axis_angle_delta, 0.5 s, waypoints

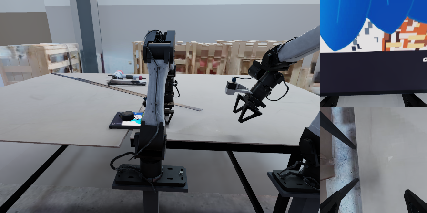R 250 -93 104, 4 51 -86, 99 -11 -1, 92. L 399 191 14, -1 -2 -100, 100 2 -1, 92. Camera -426 180 391, 93 5 -36, 6 -100 0

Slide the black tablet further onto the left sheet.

right position: 0.0 0.0 0.0; rotation: -0.15 0.68 0.71 0.1; gripper: 9.2
left position: 0.4 10.0 0.9; rotation: 0.75 -0.27 0.60 3.8; gripper: 9.2
